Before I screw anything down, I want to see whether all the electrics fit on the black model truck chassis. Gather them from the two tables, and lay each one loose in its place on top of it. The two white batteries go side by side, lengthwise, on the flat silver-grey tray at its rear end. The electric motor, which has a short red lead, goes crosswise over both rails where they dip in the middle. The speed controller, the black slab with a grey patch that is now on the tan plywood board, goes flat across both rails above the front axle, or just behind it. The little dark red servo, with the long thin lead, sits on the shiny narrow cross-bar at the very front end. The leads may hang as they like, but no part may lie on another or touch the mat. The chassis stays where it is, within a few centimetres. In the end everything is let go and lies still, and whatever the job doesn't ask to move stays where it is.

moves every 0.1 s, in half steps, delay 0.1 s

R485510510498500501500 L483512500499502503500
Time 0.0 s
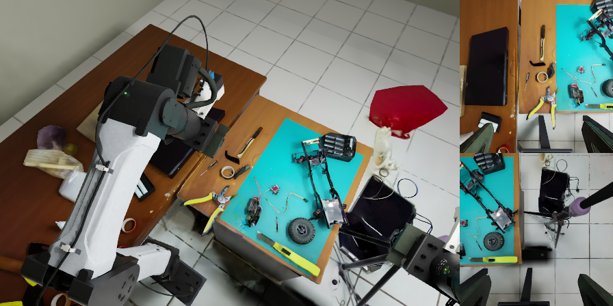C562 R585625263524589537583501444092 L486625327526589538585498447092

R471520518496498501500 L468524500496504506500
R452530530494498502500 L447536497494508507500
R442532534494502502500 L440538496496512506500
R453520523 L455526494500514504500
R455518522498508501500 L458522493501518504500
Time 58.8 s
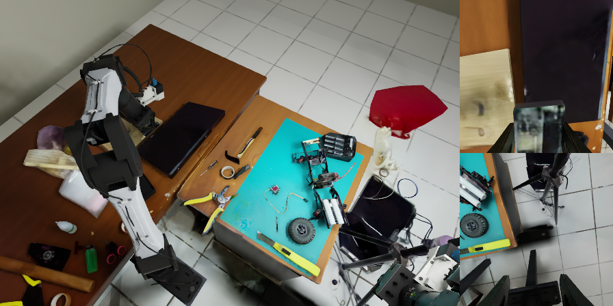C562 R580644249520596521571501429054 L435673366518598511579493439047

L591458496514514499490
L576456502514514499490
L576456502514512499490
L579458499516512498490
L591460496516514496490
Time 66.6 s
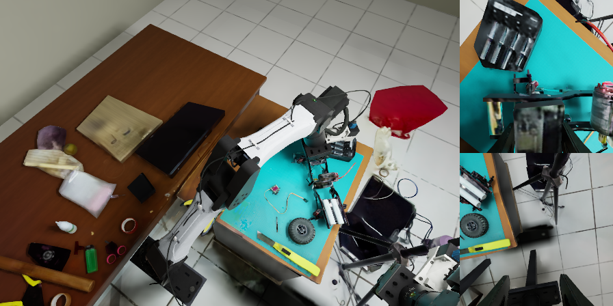C562 R580644249520596521571501429054 L568677343538592505514500401047

L500516496
L500506496
L500498496
L501498497
L501498497
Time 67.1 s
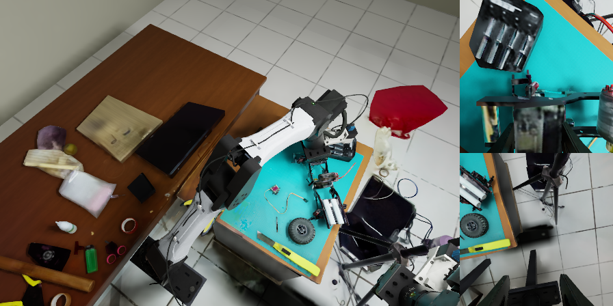C562 R580644249520596521571501429054 L568679343538592505514500401047

L501498497
L501498497
L500498496
L501498497
L501498497
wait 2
L501498497499502498514
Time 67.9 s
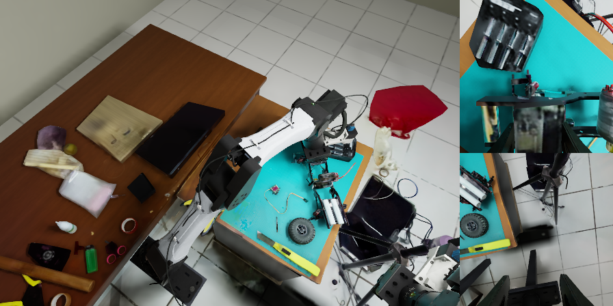C562 R580644249520596521571501429054 L568679343538592505514500401047

L501498497499502498511
L502498499499500498506
hold
hold
hold
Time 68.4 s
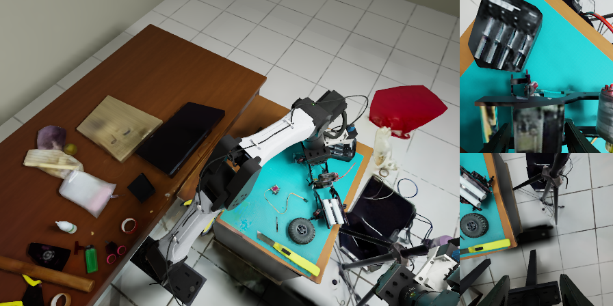C562 R580644249520596521571501429054 L568679343538592505514500401057

hold
L502488499
L500478500501500497500
L497464499497488499500
L497450499496476501500
L495444498494462502500
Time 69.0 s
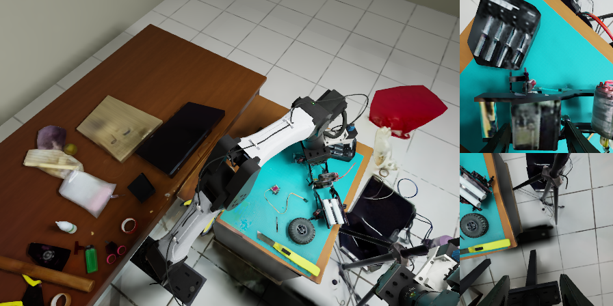C562 R580644249520596521571501429054 L567678341537593504516498401057

L493442499495454504500
L478456494492446507500
L474462495494442507500
L467470494495440509500
L458482487492440512500
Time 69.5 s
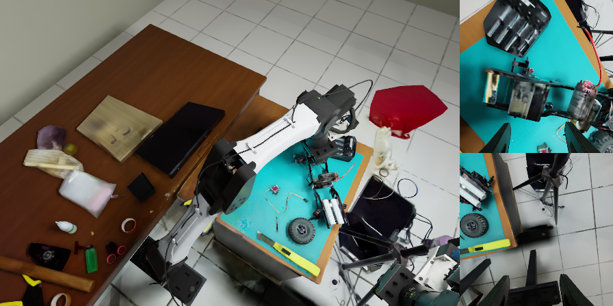C562 R580644249520596521571501429054 L565669338533594508542493409057

L453498484491440516500
L452510483490438517500
L452512483491438516500
L450510483495438515500
L450508483497438514495
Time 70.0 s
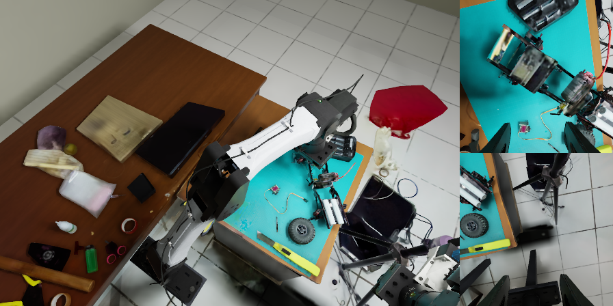C562 R580644249520596521571501429054 L558666332523597510570491429057

L451506485499438513495
L451510485501436513500
L448514484501436514500
L451518485503436514500
L452520487505436513500
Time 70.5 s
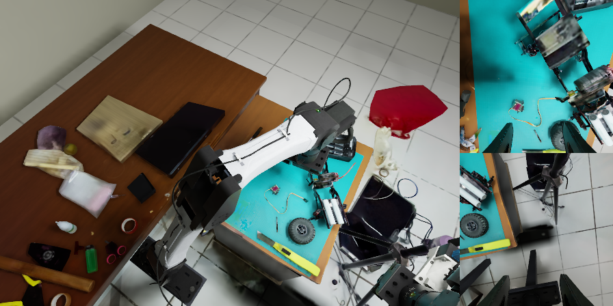C562 R580644249520596521571501429054 L550667327513598514591494459052

L452524489507436512500
L455526490509436512500
L461532494510438509495
L464536495512438508495
L465540499514438509500
